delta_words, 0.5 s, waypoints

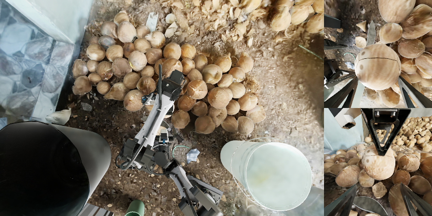R 13 816 -12, 1 20 98, 100 -2 0, 91. L 21 765 91, -4 99 -11, 3 11 99, 82. Camera 1045, 0 100 10, 100 0 0

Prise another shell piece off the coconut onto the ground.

R right 3 down 3 near 1 cw 3 open 1 L left 1 down 11 near 3 tipnear 3 ccw 1 tipleft 1 close 16
